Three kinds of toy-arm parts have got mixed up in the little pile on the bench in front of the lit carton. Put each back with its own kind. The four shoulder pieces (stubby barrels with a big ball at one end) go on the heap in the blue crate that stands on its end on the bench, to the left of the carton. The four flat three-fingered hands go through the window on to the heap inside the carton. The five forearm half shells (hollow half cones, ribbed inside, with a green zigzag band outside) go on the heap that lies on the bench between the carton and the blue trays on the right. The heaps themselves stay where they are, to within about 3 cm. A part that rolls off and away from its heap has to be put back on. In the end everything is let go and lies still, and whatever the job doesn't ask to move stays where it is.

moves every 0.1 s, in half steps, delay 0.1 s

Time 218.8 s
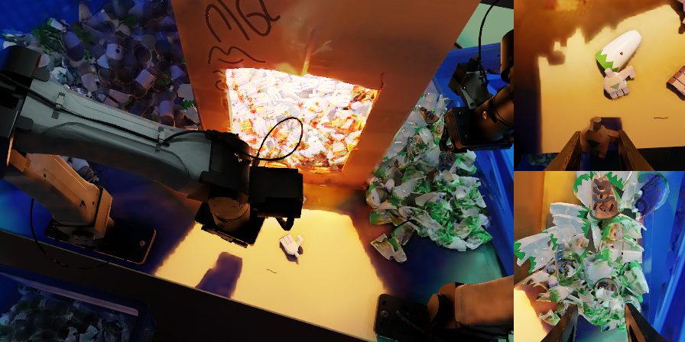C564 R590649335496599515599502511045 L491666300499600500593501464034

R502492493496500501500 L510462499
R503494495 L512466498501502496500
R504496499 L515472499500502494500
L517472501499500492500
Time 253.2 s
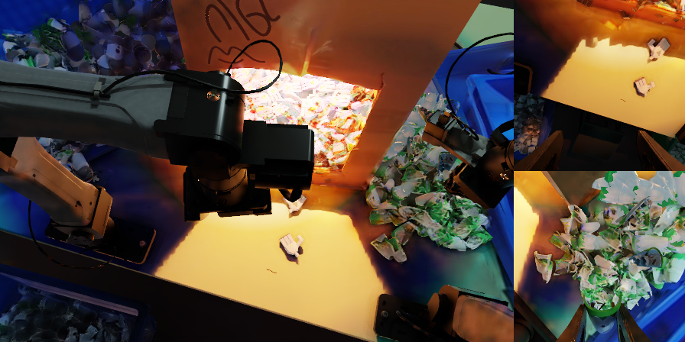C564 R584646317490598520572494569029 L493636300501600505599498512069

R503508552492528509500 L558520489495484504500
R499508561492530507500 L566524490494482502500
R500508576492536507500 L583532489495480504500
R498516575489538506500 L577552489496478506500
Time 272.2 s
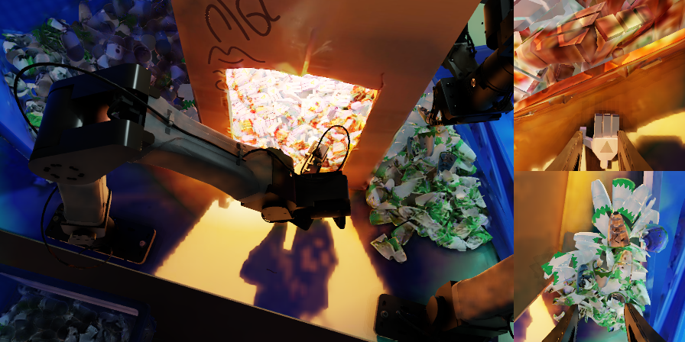C564 R584643344495599513599503513044 L521676321522590538587500451032

L492512496495500504491
L492514494495500504491
L492514494493500504491
L489518493494500506491
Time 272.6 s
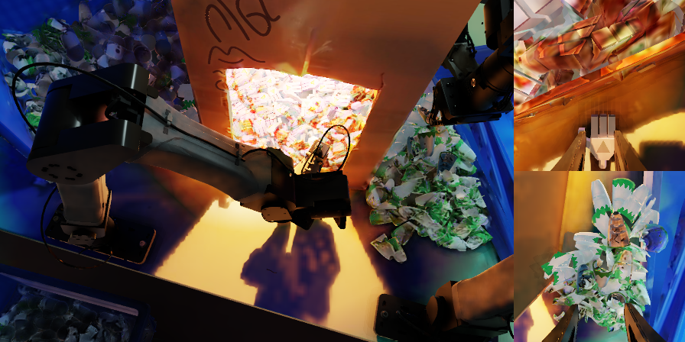C564 R584643344495599513599503513044 L522675321523589539587499451025

L489516493494498506491
L489516493494498506495
L492514494495500504495
L506474492496500495495
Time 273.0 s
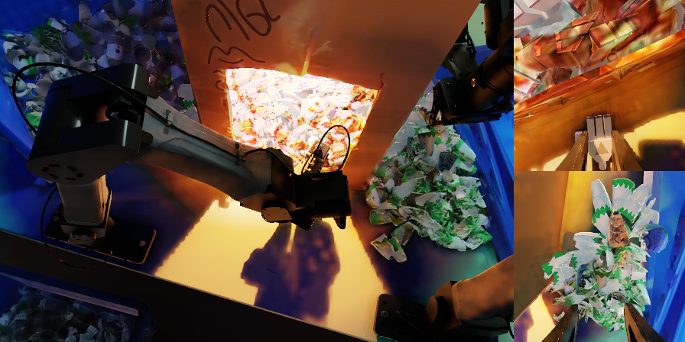C564 R584643344495599513599503513044 L522675321523589539587499451023

L517436488500500487506
L511410477499500485500
L509384472500498481500
L520386477503496478500
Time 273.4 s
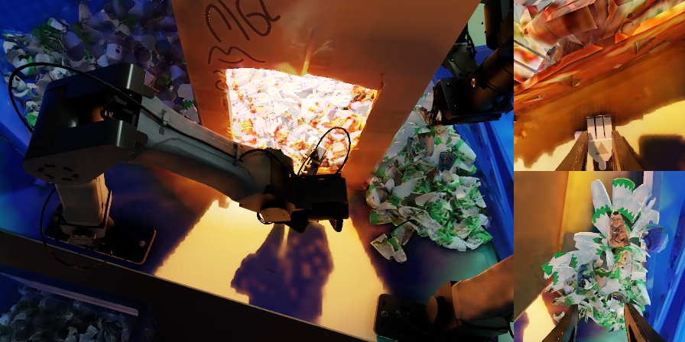C564 R584643344495599513599503513044 L517675318517592536586504449023

L530396488504494475500
L526416496505494477500
L521428499506494481500
L523428499506496479500
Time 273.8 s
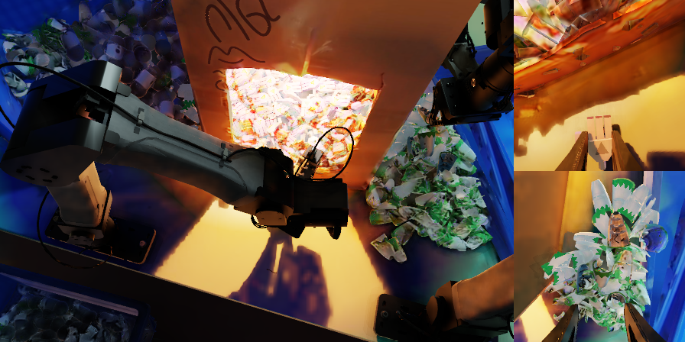C564 R584643344495599513599503513044 L515670315515593534586505450023

L523426499506496479500
L525426498506496479500
L528426501506496479500
L535428503507498477500
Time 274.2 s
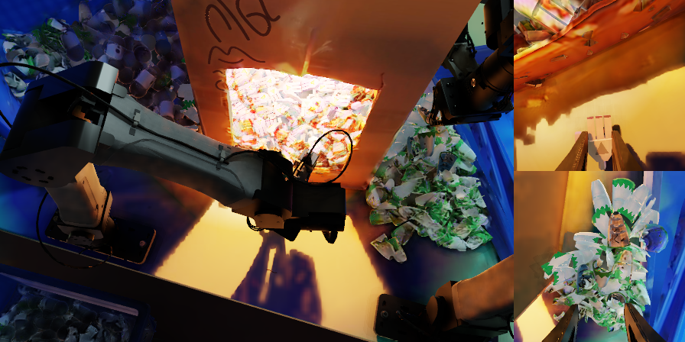C564 R584643344495599513599503513044 L512669313511594533586507450023

L538430506508498474500
L538430506508498474500
L537430509508498474500
L537430509508496474500
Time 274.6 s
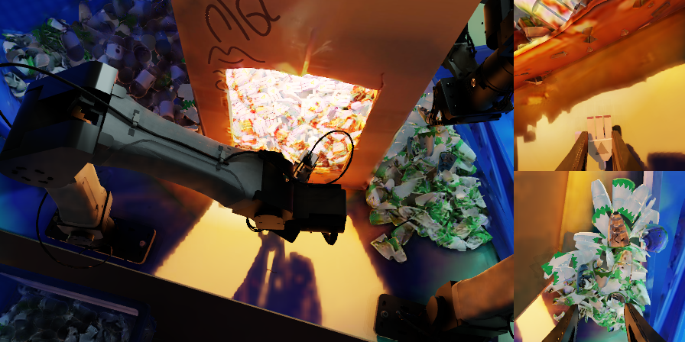C564 R584643344495599513599503513044 L512669313512594533586507450023

L531440511508496478500
L518462511508498487500
L505484509507498496500
L499496504
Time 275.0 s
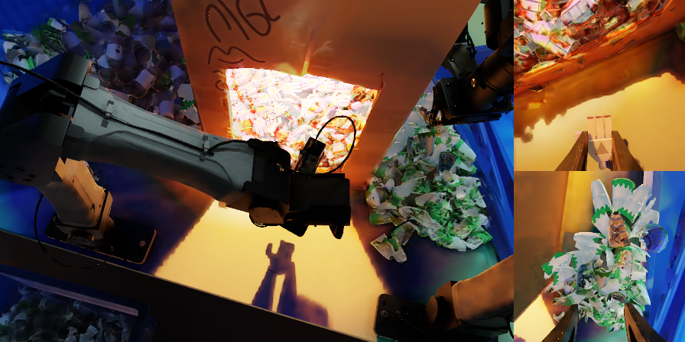C564 R584643344495599513599503513044 L517661313521591535587499451023

hold
hold
hold
hold
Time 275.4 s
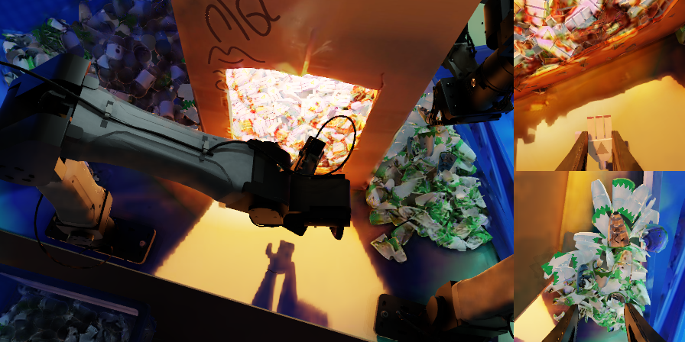C564 R584643344495599513599503513044 L517660314521591537587500452023

hold
L507490527508498499500
L512478555516496499500
L515472569523494499500
L514472586528494501500
L511474591531494504500
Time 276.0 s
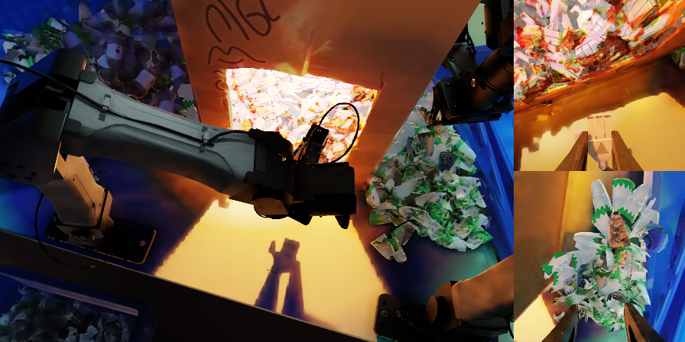C564 R584643344495599513599503513044 L519656320522587543589500454023

L510480587529496505500
L511484591532496506500
L514488592534496508500
L513490589532496508500
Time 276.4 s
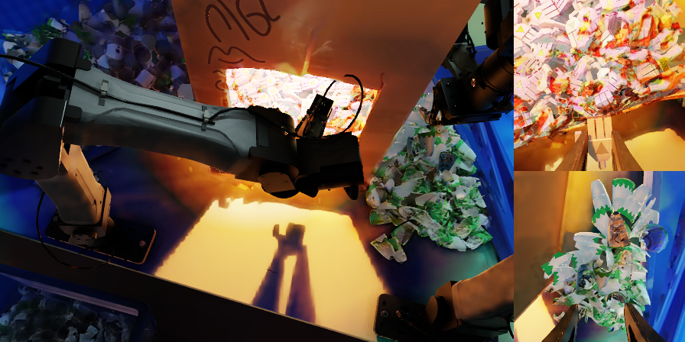C564 R584643344495599513599503513044 L522649332523580556591503459023

L508498582532496508500
L507502571532498508500
L502510563528498509500
L493520549522498514500
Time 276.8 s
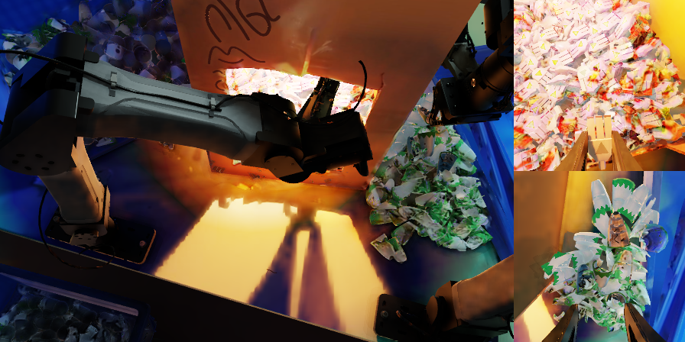C564 R584643344495599513599503513044 L526644343525569568592505462023

L485540537515498518500
L484554527510500518500
L482562521506500519500
L479564520504500520500
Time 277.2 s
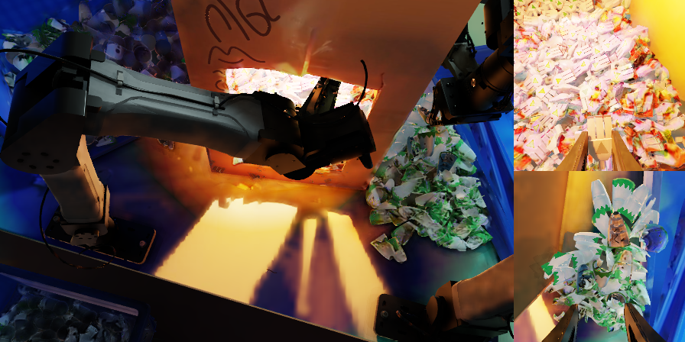C564 R584643344495599513599503513044 L527643347525563574593506463023

L479562520504500518500
L479562518504500518500
L479564518504500518500
L480558515502500518500
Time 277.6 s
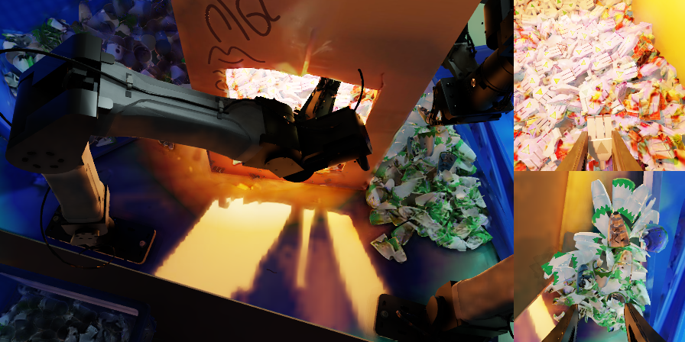C564 R584643344495599513599503513044 L527646349525561575593507463023

L479552513502500518500
L479546511501500516500
L480544511501498516500
L478546510501498516500
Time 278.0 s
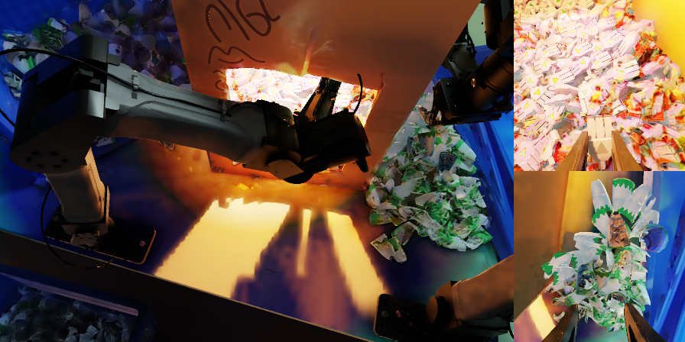C564 R584643344495599513599503513044 L527647349525561575593508463023

L480544511501500515500
L482536508500500513500
L491520505499500509516
L498508501499500503516
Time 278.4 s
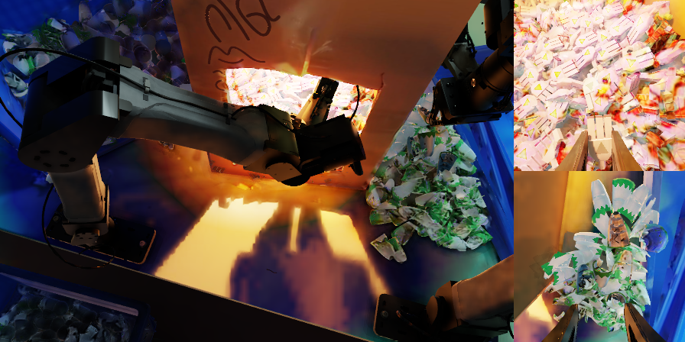C564 R584643344495599513599503513044 L525652350521562576592513464026

L500502500500500500509
hold
hold
hold
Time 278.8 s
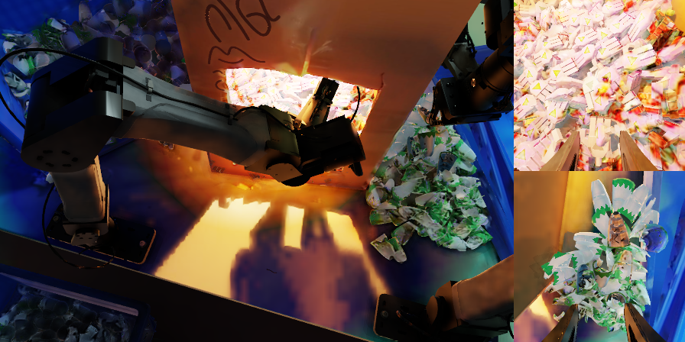C564 R584643344495599513599503513044 L524653351520562576592514463038

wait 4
L504466488501502496500
L509430476503502491500
L507436451493504492500
L515440432482502485500
L518452414479500482500
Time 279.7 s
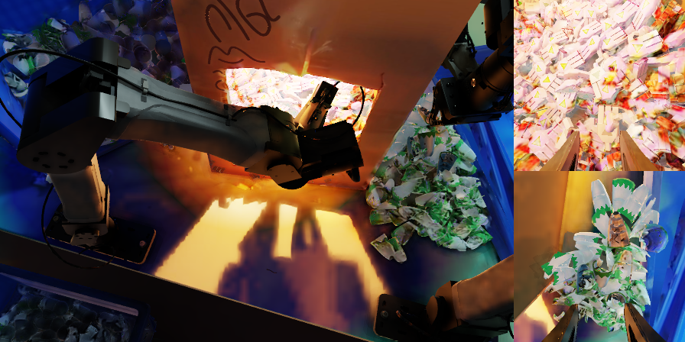C564 R584643344495599513599503513044 L521651347516565574590521462038

L518464408479498482500
L517468412482496479500
L520470432484494478500
L514470442487494481500
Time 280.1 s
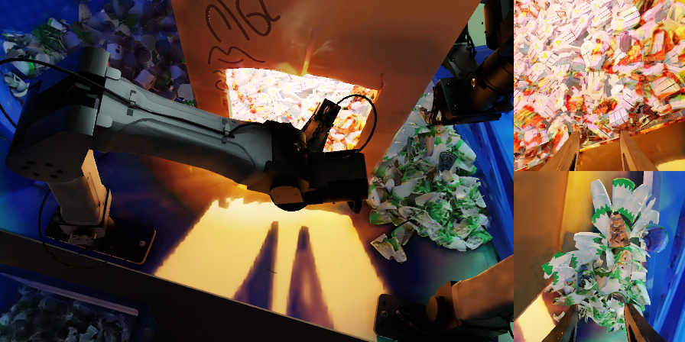C564 R584643344495599513599503513044 L520650335516570570589520460038

L513468449487494485500
L513468451489496487500
L515470457489496485500
L515476461489496487500
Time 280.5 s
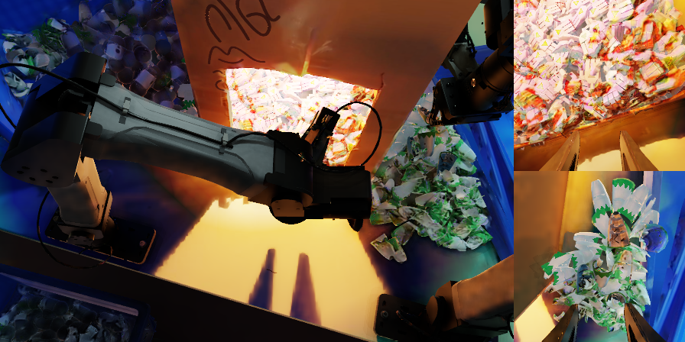C564 R584643344495599513599503513044 L519648329515572568590518461038

L513478464490498489500
L513478464491498491500
L513480464491498491500
L513482464491498491500
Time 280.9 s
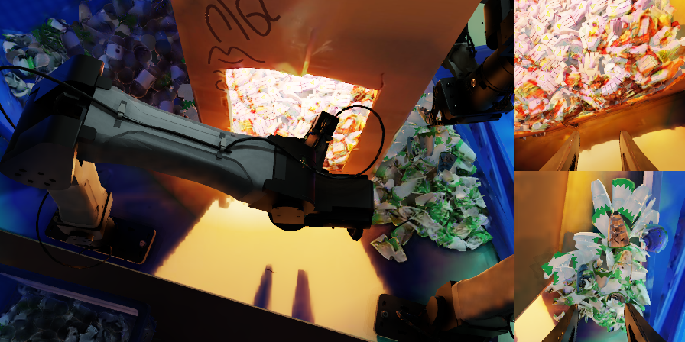C564 R584643344495599513599503513044 L519647326515573567591517462038

L513484470491498492500
L513488477493500492500
L516488480493500492500
L513492481494500494500
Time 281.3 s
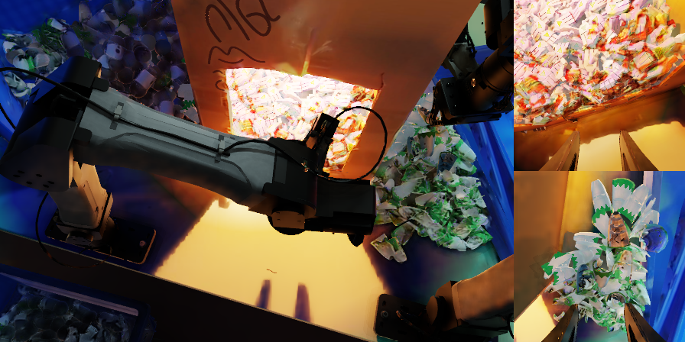C564 R584643344495599513599503513044 L519646324514574566591516462038

L513490481494500494500
L515490482494500494500
L512492485496500493500
L506498492
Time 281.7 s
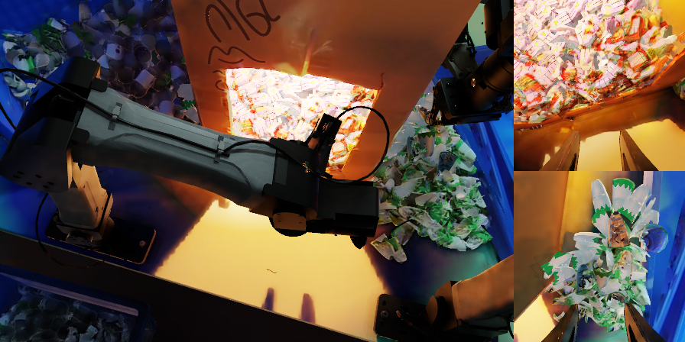C564 R584643344495599513599503513044 L520645322516575565591513462038

L501500496
hold
hold
hold
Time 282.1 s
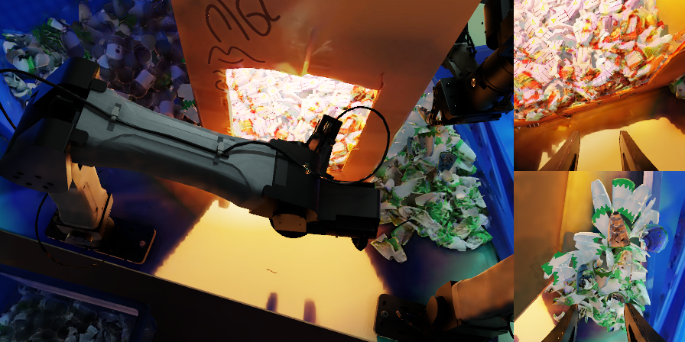C564 R584643344495599513599503513044 L520645322517575564592512462038

hold
hold
hold
hold
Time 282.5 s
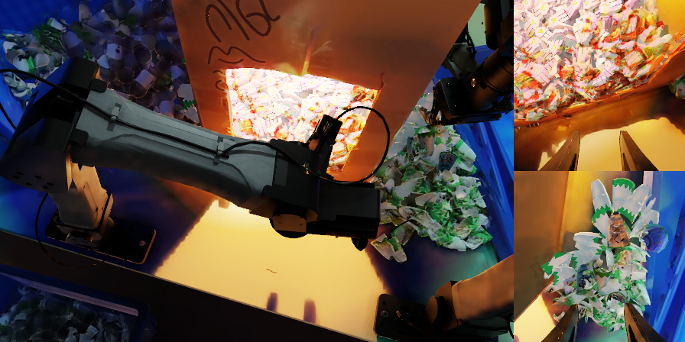C564 R584643344495599513599503513044 L520645322517575564592512462038

hold
hold
hold
hold
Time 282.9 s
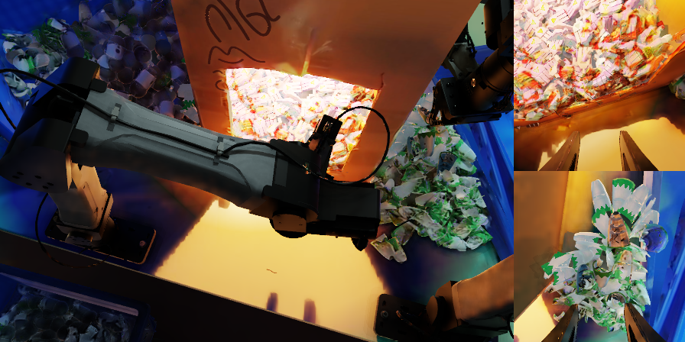C564 R584643344495599513599503513044 L520645322517575564592512462038

hold
hold
hold
hold
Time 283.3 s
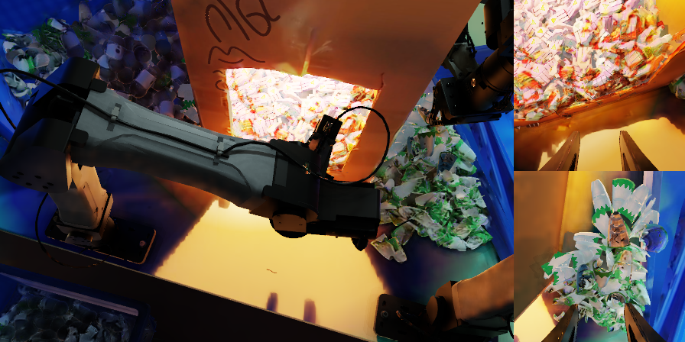C564 R584643344495599513599503513044 L520645322517575564592512462038

done
